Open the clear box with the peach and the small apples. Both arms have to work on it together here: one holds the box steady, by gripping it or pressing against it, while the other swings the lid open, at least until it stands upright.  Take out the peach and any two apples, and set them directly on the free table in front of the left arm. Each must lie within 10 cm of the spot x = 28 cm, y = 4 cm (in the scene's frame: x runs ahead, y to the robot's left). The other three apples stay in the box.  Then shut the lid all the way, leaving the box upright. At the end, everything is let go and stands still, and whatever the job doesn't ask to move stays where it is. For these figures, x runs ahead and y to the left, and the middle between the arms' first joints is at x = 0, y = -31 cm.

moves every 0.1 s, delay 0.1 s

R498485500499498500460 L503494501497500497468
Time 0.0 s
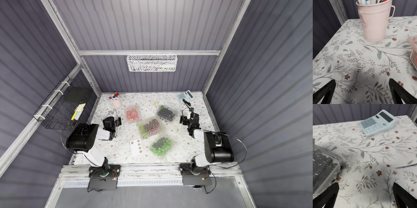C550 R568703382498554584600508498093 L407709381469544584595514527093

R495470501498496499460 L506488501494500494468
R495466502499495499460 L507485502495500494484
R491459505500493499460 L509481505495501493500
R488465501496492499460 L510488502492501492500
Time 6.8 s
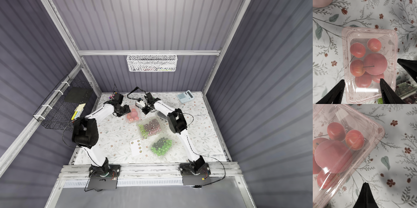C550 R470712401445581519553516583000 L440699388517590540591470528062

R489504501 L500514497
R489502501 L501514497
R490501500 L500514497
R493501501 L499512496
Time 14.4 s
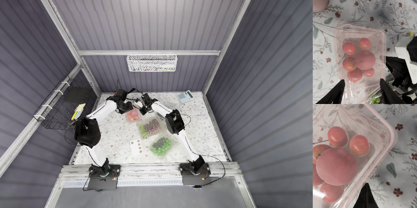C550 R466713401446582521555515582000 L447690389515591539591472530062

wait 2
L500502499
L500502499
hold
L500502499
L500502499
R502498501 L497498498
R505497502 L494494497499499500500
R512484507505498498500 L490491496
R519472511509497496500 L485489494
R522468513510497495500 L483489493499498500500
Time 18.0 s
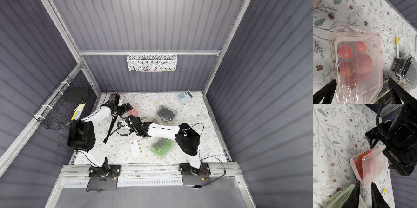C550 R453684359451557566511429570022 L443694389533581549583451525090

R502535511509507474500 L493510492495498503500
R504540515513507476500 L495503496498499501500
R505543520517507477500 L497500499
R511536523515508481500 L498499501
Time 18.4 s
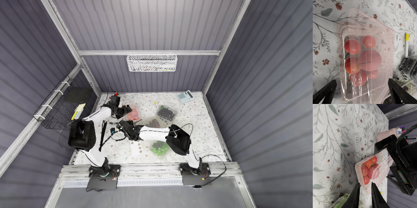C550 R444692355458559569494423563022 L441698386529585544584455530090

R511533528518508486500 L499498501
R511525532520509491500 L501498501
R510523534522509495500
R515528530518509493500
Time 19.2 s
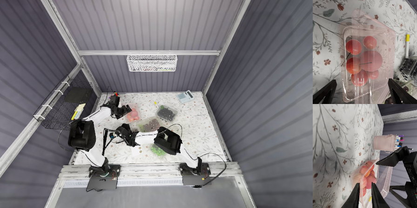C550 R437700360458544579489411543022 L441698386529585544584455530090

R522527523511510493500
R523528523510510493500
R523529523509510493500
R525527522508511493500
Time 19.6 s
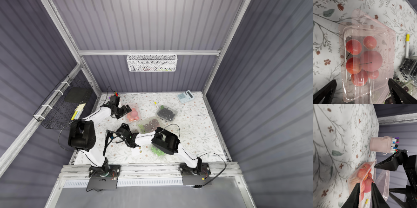C550 R435702362456536582489407535022 L441698386529585544584455530090

R527525520506511493500
R528524520504512492500
R529523519503512492500
R529524519503512492500
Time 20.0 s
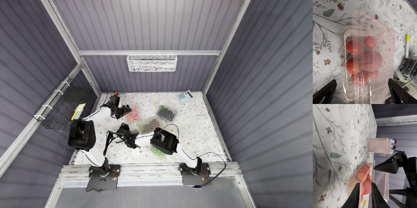C550 R435702362456534583489406532022 L441698387529585544584455530090

R529524519503512492500
R526523516502510493500
R521516513501509495500
R514505511502507498500
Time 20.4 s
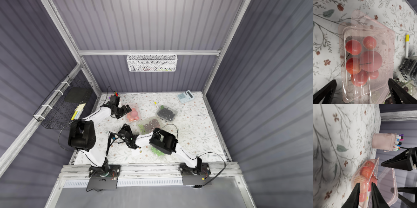C550 R440709364463536586485407532022 L441698387529585545584455530090

R507496506502504500500
R502496501
R500498499
R499498499
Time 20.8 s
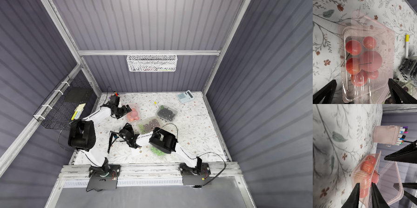C550 R442709366467534588486406531022 L441698387529585545584455530090

R498498499
R498498499
R498498499
R498498499
R498498499
R498498499
R499498499
R499498500
R499498500
hold
R499498499
R499498500
hold
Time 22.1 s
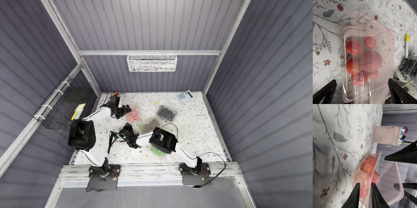C550 R442709366466534588486406531022 L441698387529585545584455530090

R500493500 L505502502
R500489500 L510503505500499500500
R502490503500501500500 L513504507
R504491505 L515505508
R503492505 L511506508
R504491507500502501500 L508505509499497500500
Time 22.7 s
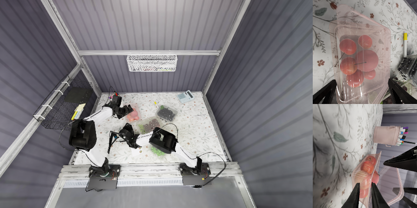C550 R442709366466534588485406531022 L445698387530584545585455528090

R505491508 L507504508499497500500
R506491509 L509503509
R506492510500503500500 L507503507
R507491510500503501500 L504504506
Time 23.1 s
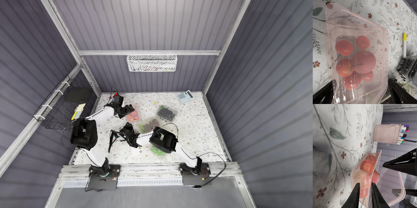C550 R443709368467534588486406531022 L447698389529584545585456528090

R506491508 L502504505
R504491506 L501504505
R503491504 L502504504
R502491503 L502504504
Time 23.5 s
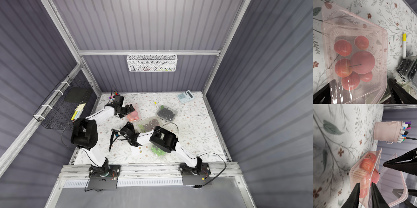C550 R444709369468535588486406532022 L447698389529584545585456529090

R502491503 L501504503
R502491503 L501502502
R502492503
R502494502
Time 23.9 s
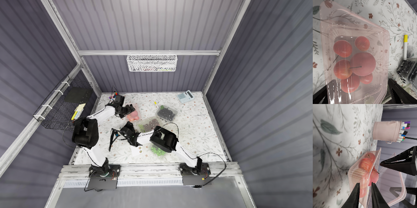C550 R444707370468534589487406532022 L447699390528585545584456531090

R501497501
hold
hold
hold
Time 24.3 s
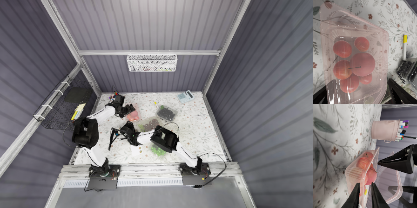C550 R444707370469534589487406532022 L447699390528585545584455531090

hold
hold
R499500500500500500495
R500500500500500500495
R500500500500500500490
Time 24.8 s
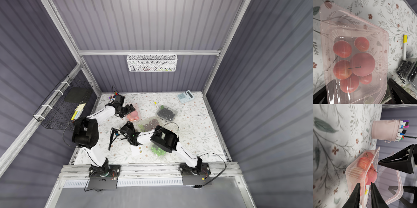C550 R444707370469535589487406532017 L447699390528585545584455531090

R499500500500500500492
R499500500500500500493
R499499501500500500495
R499499501500500500495
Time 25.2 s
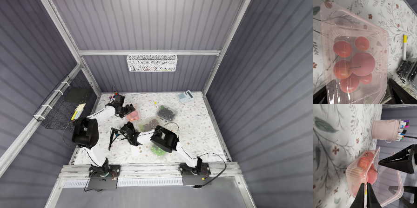C550 R444707370469535588487406532003 L447699390528585545584455531090

hold
hold
hold
R500501500500500500505
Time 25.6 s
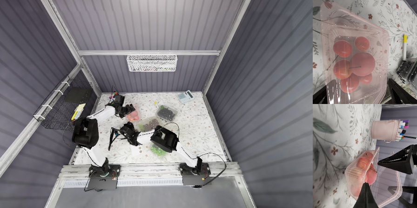C550 R444706370469535589487406532000 L447699390528585545584455531090

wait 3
R500501500500500500522
R500501500500500500522
R500501500500500500513
hold
hold
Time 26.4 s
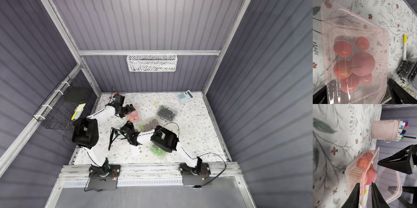C550 R444706370469535589487406532022 L447699390528585545584455531090

hold
R502501502
R504501505500501500500
R505501507500502500500
R506501508
R504501505
R502501502
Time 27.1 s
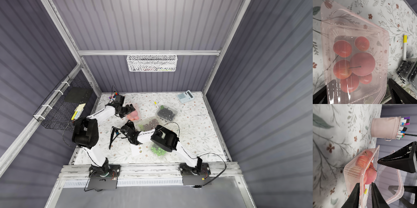C550 R446706372470535589488406532022 L447699390528585545584455531090

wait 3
R500503500
R500505500
R500505500500500500495
R500505500500500500495
R500505500500500500490
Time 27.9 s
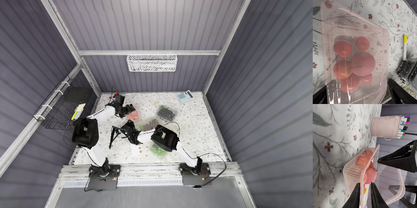C550 R446706372471535589488406532019 L447699390528585545584455531090

R500505500500500500492
R500505500500500500493
R500505500500500500495
R500505500500500499495
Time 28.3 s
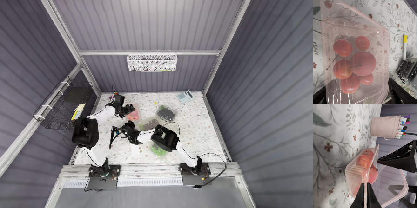C550 R446706373470534589488406532004 L447699390528585545584455531090

R501506499
R501506499
R501506499
R501505499500500499505
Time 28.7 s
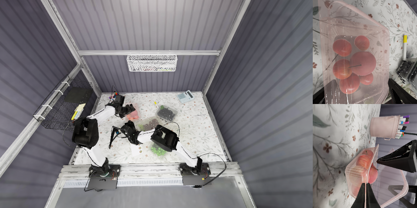C550 R445706373470534589489406532004 L447699390528585545584455531090

R501505499
R501505499
R501505499
R502505499
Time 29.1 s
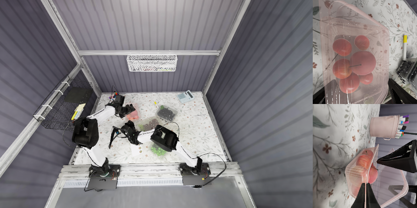C550 R445706373470533590490406531004 L447699390528585545584455531090

R501504499
R501504499
R501504499
R501504499
R501504499
R502504499
R501504499
R501504499
R501503499
R501503499
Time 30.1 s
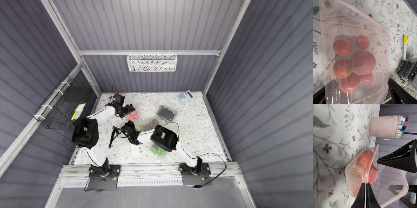C550 R446707373470533590489406531004 L447699390528585545584455531090

R501503499
R501503499
R501503499
R501503499
R501503499
R501503500
R501503500
R501503500
R501502499
R501502499
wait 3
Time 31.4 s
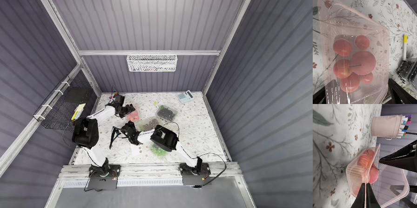C550 R446707373471534589488406532004 L447699390528585545584455531090

hold
L501490503
L502481505
L508469507
L513463506
